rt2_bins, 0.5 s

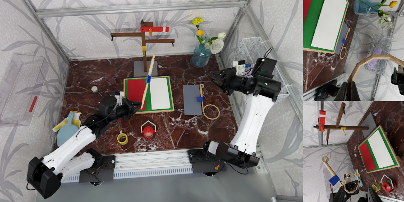R 263 -281 391, 64 60 -48, -29 -39 -87, 35. L 232 44 237, 46 -81 -38, 26 -28 92, 7. Camera -135 4 987, 45 -2 -89, -7 -100 -1

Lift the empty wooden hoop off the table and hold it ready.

0 133 150 121 159 148 141 165 137 79 126 98 120 112 255
